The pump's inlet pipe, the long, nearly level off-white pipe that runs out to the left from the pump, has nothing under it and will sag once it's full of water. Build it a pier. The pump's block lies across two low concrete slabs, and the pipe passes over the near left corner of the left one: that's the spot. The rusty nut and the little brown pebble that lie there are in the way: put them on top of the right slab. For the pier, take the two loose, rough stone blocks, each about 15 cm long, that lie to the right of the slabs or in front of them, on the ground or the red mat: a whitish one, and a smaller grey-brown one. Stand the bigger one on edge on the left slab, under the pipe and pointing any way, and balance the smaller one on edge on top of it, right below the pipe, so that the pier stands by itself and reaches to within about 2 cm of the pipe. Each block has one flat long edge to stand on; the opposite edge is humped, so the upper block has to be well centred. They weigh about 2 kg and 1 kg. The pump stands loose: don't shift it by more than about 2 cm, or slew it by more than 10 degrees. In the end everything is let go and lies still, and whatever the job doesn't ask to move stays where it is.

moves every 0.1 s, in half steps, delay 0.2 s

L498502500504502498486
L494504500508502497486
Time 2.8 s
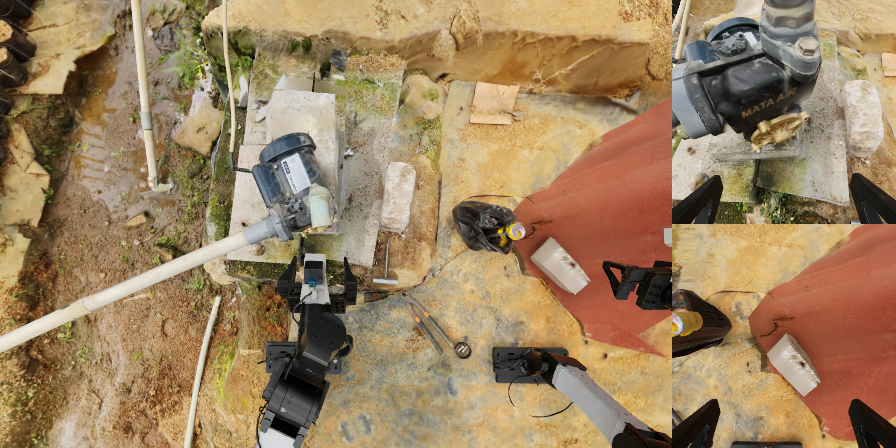C586 R640662241499589545600500501095 L490662243501556583600500499095

L476524494510500497475
L455534490514494497482
L456528492514494497491
L458528497514492499500
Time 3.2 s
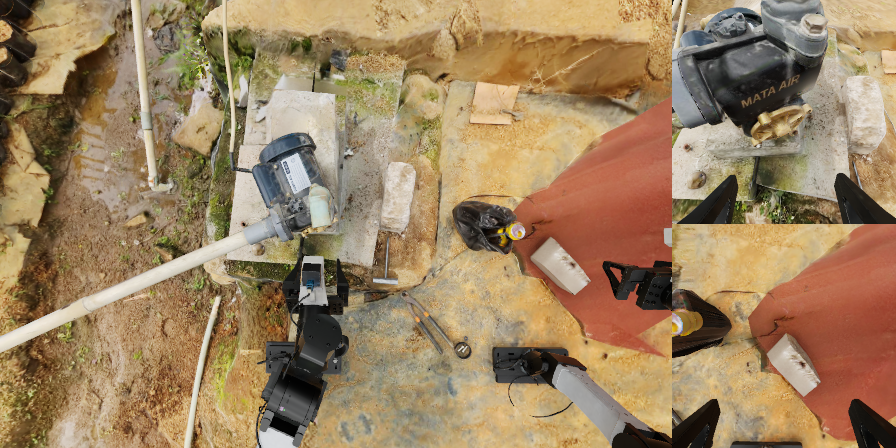C586 R640662241499589545600500501095 L486667241500555583600499500064

L458528503516492501500
L450538502514490501500
L444542501516488503500
L445536506518488503500
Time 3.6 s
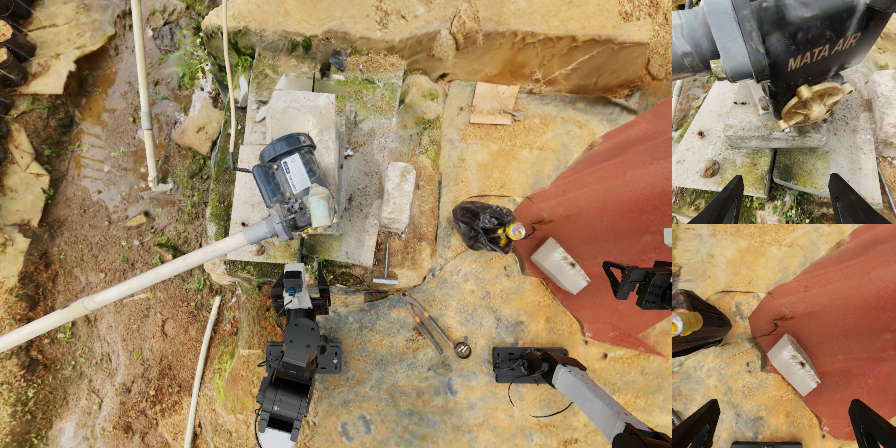C586 R640662241499589545600500501095 L478676239494553585600499508064

L449534508520490504500
L447532510520490506500
L445532514522488506500
L447530514522490506500
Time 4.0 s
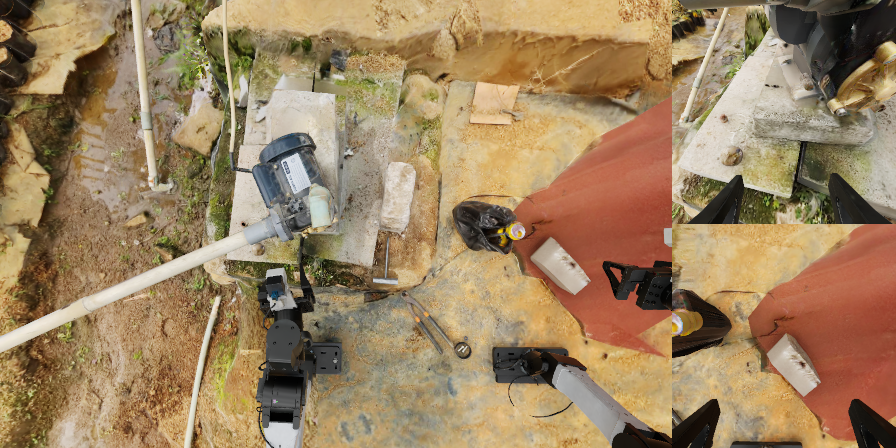C586 R640662241499589545600500501095 L467686238484549586598499518064

L449530516522490506500
L452524518520492506500
L460518519519494508500
L472504518517496507500
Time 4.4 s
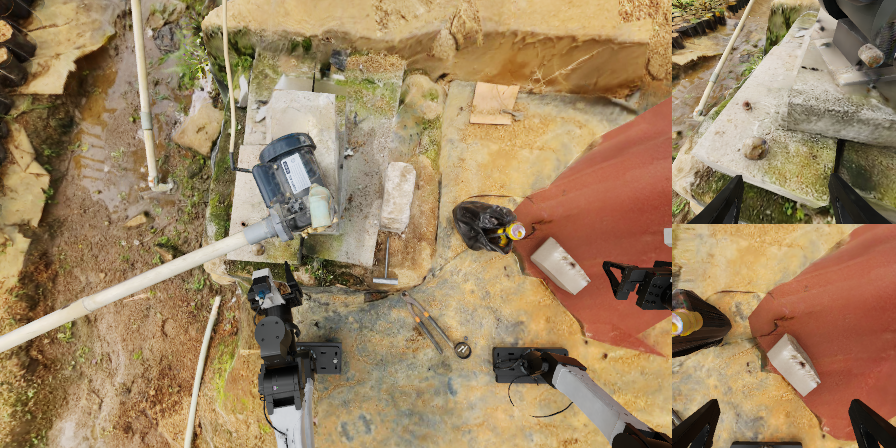C586 R640662241499589545600500501095 L458697238476546585596500528064

L481502514514498505500
L483500511510498503500
L481504507506496502500
L486508505502496502500
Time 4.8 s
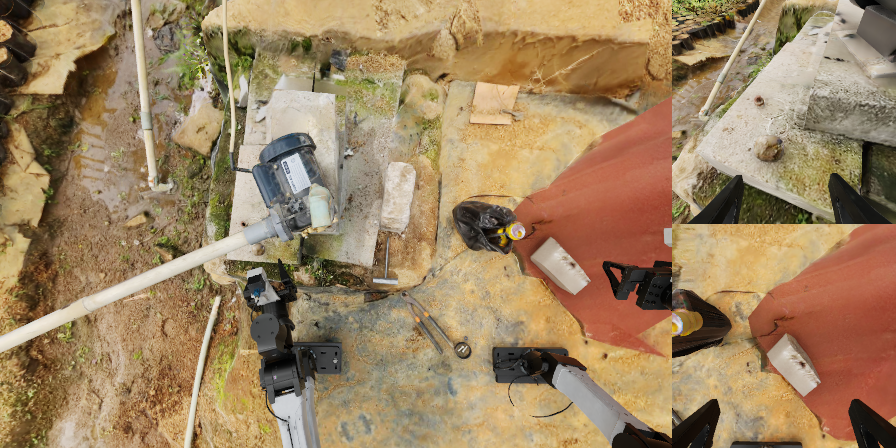C586 R640662241499589545600500501095 L454701239473543586595500530064

L490506503
L490506501500498502500
L492506497500496502500
L494508496498496500500
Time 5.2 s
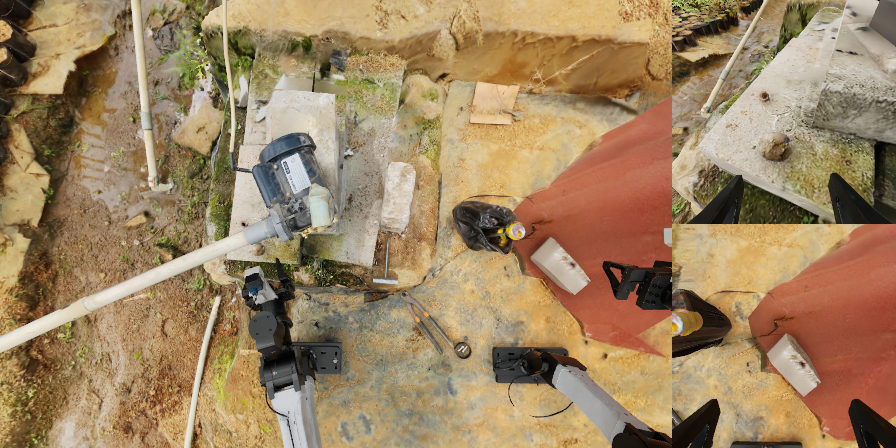C586 R640662241499589545600500501095 L452704239471544585595499533064

L495512494496496500500
L496510496
L496508496
L496508496
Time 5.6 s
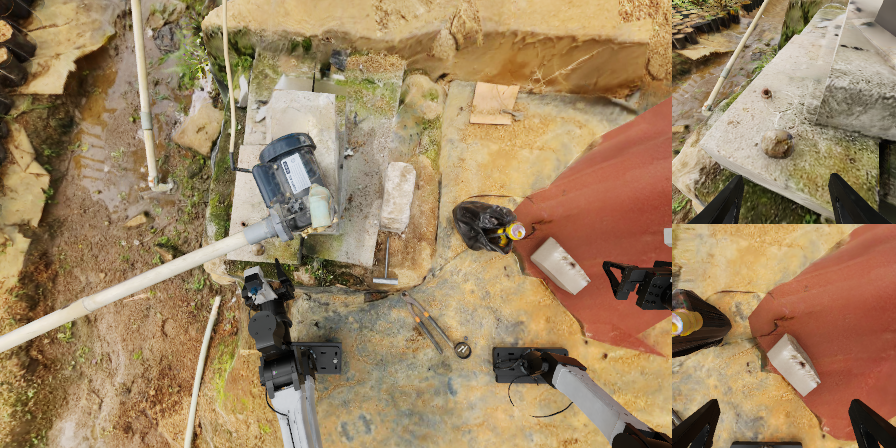C586 R640662241499589545600500501095 L452704238471545584594499533064

L496508496
L496508496
L496508496
L496506496
L496504498
L496504498
L496504498
L496504498
L496504498
L496504498
L496502498
hold
